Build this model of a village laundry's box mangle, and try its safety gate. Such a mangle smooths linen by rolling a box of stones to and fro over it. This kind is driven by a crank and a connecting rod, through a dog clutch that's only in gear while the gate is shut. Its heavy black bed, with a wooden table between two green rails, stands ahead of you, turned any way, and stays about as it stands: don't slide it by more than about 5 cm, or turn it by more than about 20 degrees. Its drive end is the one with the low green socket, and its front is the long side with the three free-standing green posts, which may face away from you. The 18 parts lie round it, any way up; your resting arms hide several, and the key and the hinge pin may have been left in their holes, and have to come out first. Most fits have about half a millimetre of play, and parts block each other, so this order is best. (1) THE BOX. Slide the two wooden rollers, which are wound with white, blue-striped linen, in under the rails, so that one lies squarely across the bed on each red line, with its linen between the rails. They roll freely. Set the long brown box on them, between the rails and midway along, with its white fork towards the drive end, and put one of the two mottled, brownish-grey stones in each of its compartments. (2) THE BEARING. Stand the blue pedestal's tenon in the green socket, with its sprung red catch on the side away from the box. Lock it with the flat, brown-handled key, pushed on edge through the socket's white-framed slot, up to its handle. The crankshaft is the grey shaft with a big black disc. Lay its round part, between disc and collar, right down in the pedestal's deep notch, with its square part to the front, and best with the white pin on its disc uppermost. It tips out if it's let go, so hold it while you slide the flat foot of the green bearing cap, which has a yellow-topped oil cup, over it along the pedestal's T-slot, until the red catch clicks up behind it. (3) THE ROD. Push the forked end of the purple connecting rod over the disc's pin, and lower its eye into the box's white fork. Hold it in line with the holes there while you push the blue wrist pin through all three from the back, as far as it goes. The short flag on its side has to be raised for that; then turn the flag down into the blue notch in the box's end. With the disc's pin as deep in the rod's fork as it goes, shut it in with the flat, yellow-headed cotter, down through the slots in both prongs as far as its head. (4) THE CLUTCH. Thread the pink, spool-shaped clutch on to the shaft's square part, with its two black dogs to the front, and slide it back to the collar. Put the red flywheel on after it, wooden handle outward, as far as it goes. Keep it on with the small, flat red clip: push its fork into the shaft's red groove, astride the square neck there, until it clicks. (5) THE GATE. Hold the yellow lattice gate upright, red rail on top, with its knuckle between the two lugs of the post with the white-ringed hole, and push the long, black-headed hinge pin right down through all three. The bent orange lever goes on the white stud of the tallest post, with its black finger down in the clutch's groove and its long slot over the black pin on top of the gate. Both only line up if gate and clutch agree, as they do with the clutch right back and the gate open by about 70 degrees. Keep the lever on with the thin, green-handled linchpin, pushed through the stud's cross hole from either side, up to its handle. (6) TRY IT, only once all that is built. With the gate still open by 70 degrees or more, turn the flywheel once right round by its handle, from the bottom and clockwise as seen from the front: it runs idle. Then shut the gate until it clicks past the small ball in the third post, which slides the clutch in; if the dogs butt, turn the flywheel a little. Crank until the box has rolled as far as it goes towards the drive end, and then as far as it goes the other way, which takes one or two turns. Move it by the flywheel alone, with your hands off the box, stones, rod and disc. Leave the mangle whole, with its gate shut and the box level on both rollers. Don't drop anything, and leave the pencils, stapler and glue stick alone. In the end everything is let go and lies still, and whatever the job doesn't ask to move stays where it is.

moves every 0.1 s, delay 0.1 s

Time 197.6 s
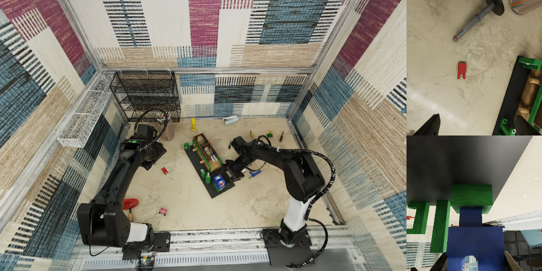C551 R523700340436569467548502412052 L445677360504592539566468568075

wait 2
R501503500498501502490
R502505501497501503490
R502506501497502504490
R501502501498501504490
R500496499499500504490
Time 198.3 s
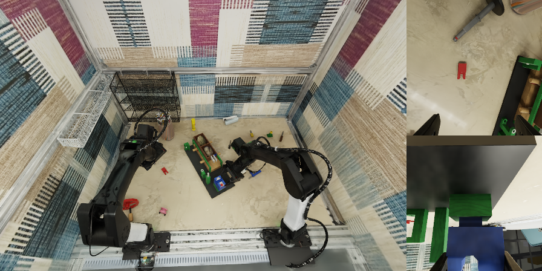C551 R523703340435568466547500412052 L445677360504592539566468568075

R500494499
R500494499
R500493499
R500494499
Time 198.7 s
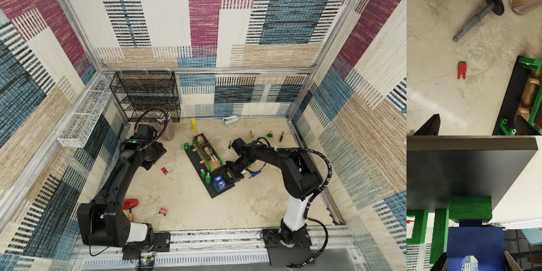C551 R524703340435568465547500412052 L445677360504592539566468568075

R499494499
R499495499
R499495499
R499496499
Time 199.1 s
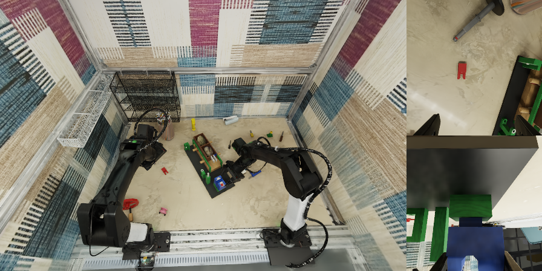C551 R524703340434567465547501412052 L445677360504592539566468568075

R499496499
R499496499
R499496499
R499497499
R499497499
R499497499
R499497500
R500497500
R500497500
R500497500
R499497500
R499497500
R498501500
R498504500501500501490
R497506501
R497507501
R497509500
R498512499
R498514498500500500490
R498514499
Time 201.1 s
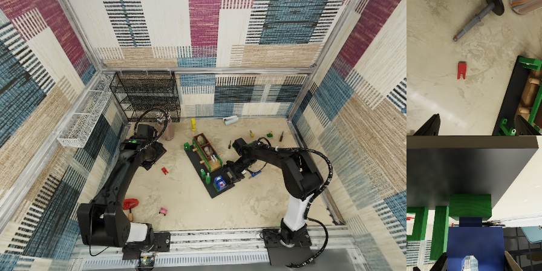C551 R524702340433566465547502412052 L445677360504592539566468568075

R498514499
R498514499
R498514499
R498513499
R498513499
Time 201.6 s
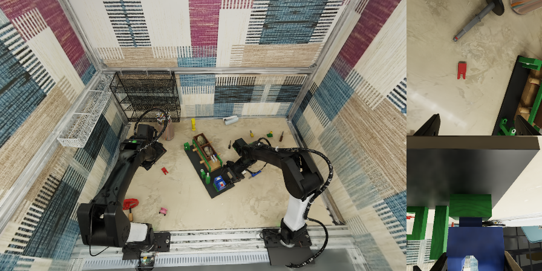C551 R523703340432565465547502412052 L445677360504592539566468568075

R499513499
R500513499
R500513499
R500513499500500497490
R500513499500500497490
R500513499500500497490
R500513499500500497490
